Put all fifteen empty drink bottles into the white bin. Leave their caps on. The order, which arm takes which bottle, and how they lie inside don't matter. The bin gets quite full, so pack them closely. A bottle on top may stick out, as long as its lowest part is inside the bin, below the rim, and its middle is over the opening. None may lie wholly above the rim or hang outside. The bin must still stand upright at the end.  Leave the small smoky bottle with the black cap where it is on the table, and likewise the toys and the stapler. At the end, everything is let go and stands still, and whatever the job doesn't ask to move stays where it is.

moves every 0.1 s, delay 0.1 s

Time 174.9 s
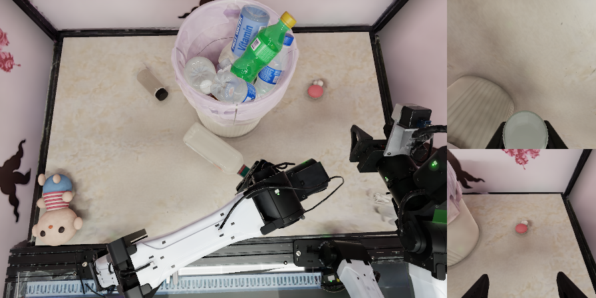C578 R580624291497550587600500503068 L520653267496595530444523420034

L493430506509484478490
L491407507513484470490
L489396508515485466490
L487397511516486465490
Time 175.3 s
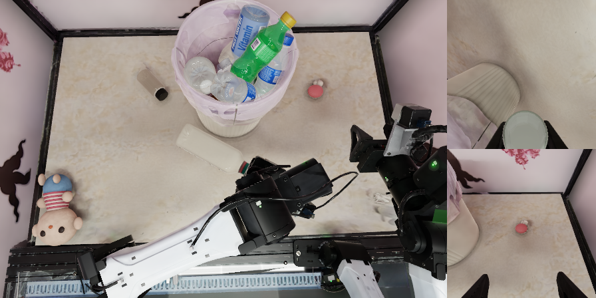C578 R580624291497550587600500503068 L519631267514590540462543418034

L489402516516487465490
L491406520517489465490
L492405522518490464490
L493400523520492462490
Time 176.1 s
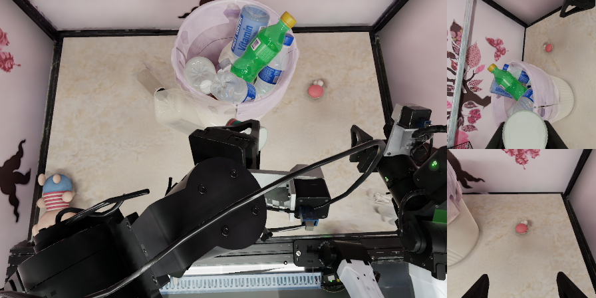C578 R580624291497550587600500503068 L512578276552549570516575435034

L511400542516497447490
L510422556511496450490
L510440567507495453490
L501462575501494456490
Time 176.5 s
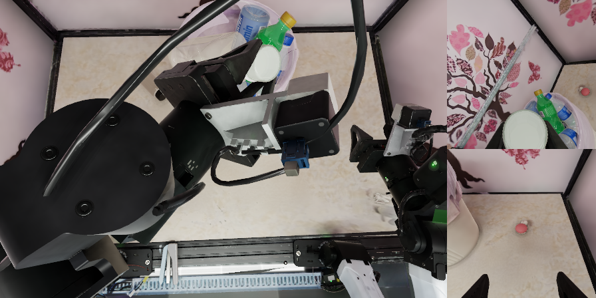C578 R580624291497550587600500503068 L512554294558511580558564449034

L491475577497494458490
L475482567492494459490
L465484557490495459490
L472500547489497468490
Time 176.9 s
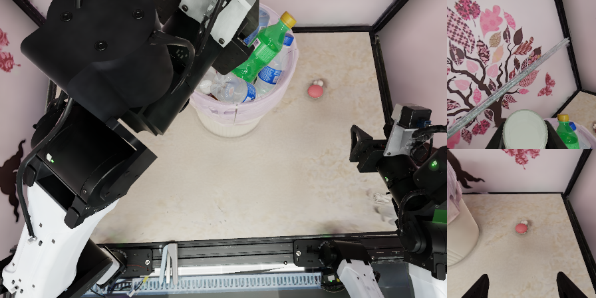C578 R580624291497550587600500503068 L504554318548502587582534454034

L484518544488498478490
L500531537491500490490
L508534532494500499490
L508523521
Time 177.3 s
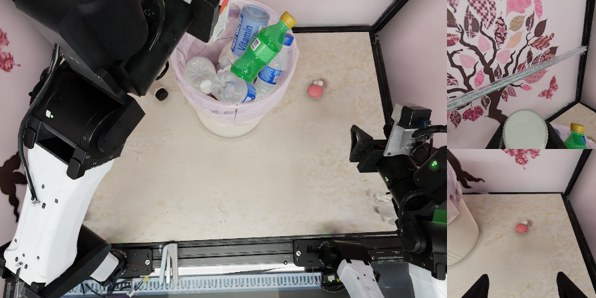C578 R580624291497550587600500503068 L499562329544506590588517456034

L505508513
L501498507503501498490
L500495506504501498490
L500495506504501498490
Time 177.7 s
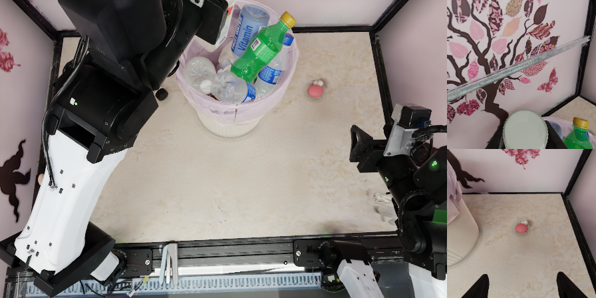C578 R580624291497550587600500503068 L500566331544509589588517455034

L500494505504501498490
L499492504504501498490
L500491502504501498490
L501494501
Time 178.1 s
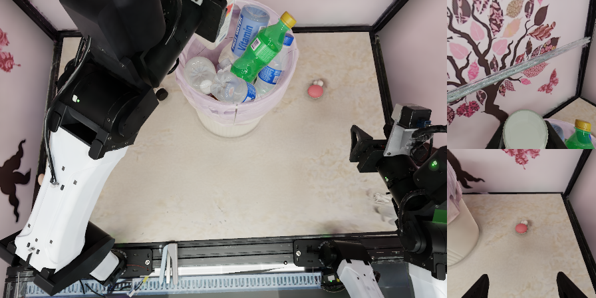C578 R580624291497550587600500503068 L500565332544507589588517455034

L501498501
hold
hold
hold
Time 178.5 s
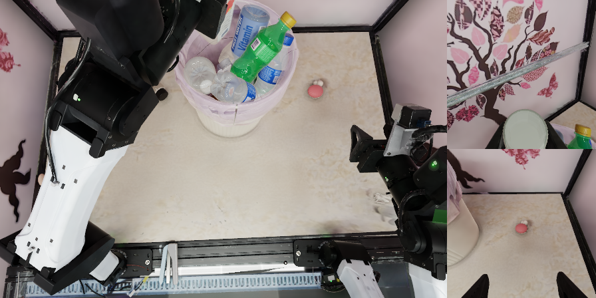C578 R580624291497550587600500503068 L500564333545505589588516455034

hold
L502508504498500501490
L505515509497501502490
L510532517494501503490
L513547525492501505490
L515557529491501506490
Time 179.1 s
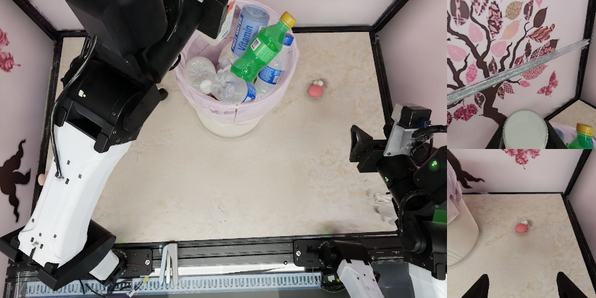C578 R580624291497550587600500503068 L501568335545507589587517454034

L515560529490501507490
L512554524492500506490
L510546519493500505490
L507535514495500504490
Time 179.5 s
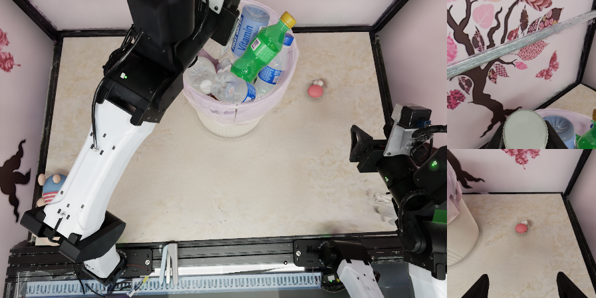C578 R580624291497550587600500503068 L505587343545520587586517452034

L506526512497500503490
L504522509497500502490
L505521507497500502490
L505517505497501502490
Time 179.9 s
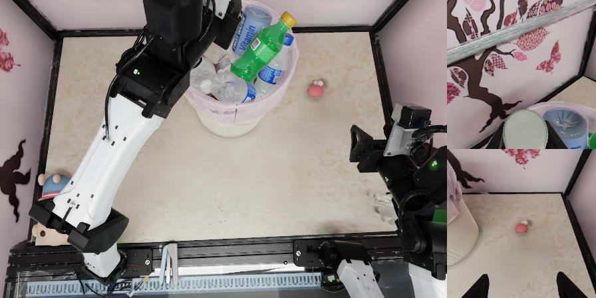C578 R580624291497550587600500503068 L505593346544524587586518452034

L505515504497501501490
L504513503497501501514
L505511502497501501512
L505511501497501500511
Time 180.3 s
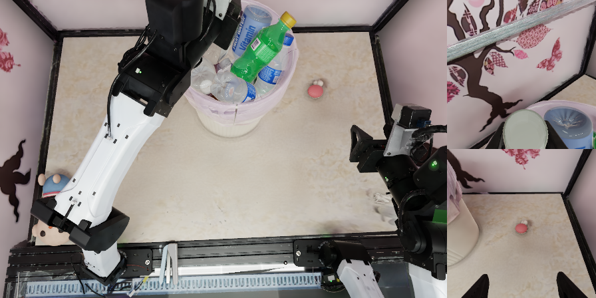C578 R580624291497550587600500503068 L505595347544525586585519451045

L504510502
L503507501
L502504500
L501501498
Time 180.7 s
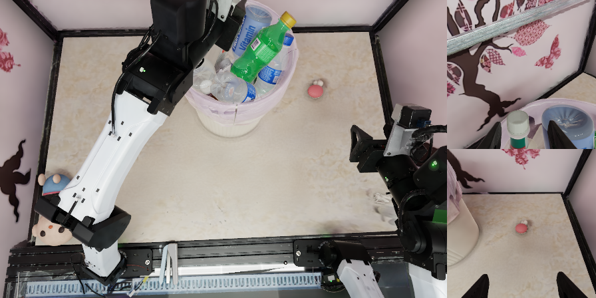C578 R580624291497550587600500503068 L506598348544526586585518451045

L500499496
L499497491497500500500
L497496486495501500500
L491483469492502498500
